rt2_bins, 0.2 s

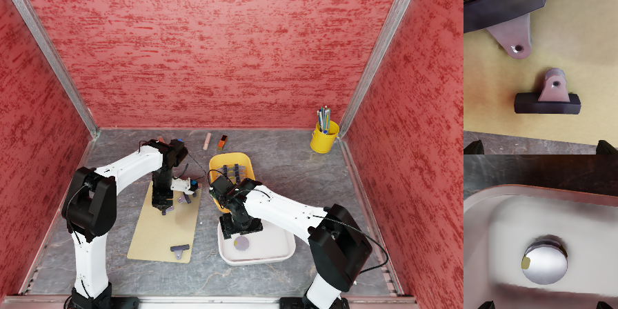R 210 -94 94, 6 -1 -100, 23 -97 3, 65. L 343 179 70, -3 20 -98, -99 -15 0, 79. Camera -128 -62 888, 63 0 -77, 0 -100 0

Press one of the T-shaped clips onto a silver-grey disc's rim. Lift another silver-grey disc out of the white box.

0 116 126 118 129 126 103 71 127 125 128 128 128 126 34
